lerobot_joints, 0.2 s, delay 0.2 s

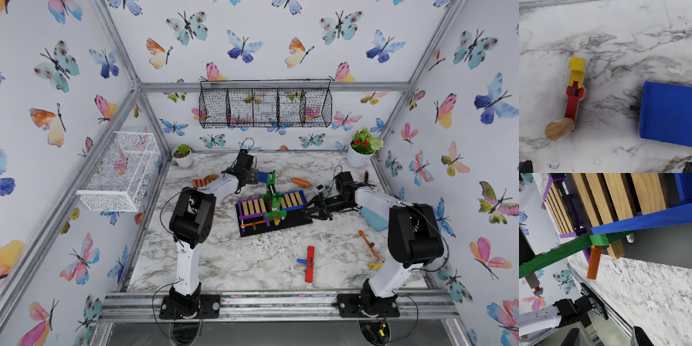R joints 7 101 63 -41 -58 28, 306 -119 114, -1 86 -51, -26 -49 -83, 34. L joints -23 119 87 -15 -14 -13, 519 136 88, 69 -2 -72, -7 -100 -4, 94. Camera -117 68 881, 63 0 -78, -1 -100 0
{"right_j1.pos": 7.1, "right_j2.pos": 101.0, "right_j3.pos": 62.6, "right_j4.pos": -41.1, "right_j5.pos": -58.1, "right_j6.pos": 27.9, "right_grip.pos": 36, "left_j1.pos": -22.9, "left_j2.pos": 119.5, "left_j3.pos": 86.5, "left_j4.pos": -15.0, "left_j5.pos": -14.0, "left_j6.pos": -13.0, "left_grip.pos": 99}

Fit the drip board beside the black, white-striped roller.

{"right_j1.pos": 7.1, "right_j2.pos": 101.0, "right_j3.pos": 62.6, "right_j4.pos": -41.1, "right_j5.pos": -58.1, "right_j6.pos": 27.9, "right_grip.pos": 36, "left_j1.pos": -24.9, "left_j2.pos": 128.8, "left_j3.pos": 95.2, "left_j4.pos": -10.6, "left_j5.pos": -7.8, "left_j6.pos": -9.9, "left_grip.pos": 100}
